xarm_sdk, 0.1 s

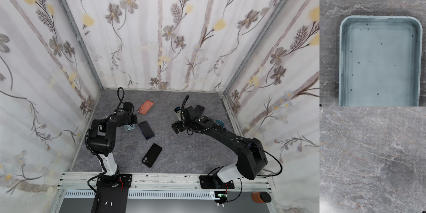R 325 -80 129, 45 31 -84, 57 -82 0, 95. L 389 286 22, 35 12 -93, 26 -96 -2, 94. Camera -109 72 891, 60 -3 -80, 1 -100 4
right.set_servo_cartesian([324.7, -80.5, 129.1, 180.0, -33.1, 34.7])
right.set_gripper_position(842)
left.set_servo_cartesian([389.1, 286.2, 21.9, -178.6, -21.8, 14.7])
left.set_gripper_position(842)

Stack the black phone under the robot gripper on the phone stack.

right.set_servo_cartesian([324.9, -80.8, 129.1, 179.9, -33.1, 34.5])
right.set_gripper_position(850)
left.set_servo_cartesian([353.7, 281.0, 73.2, -178.1, -21.4, 15.0])
left.set_gripper_position(848)
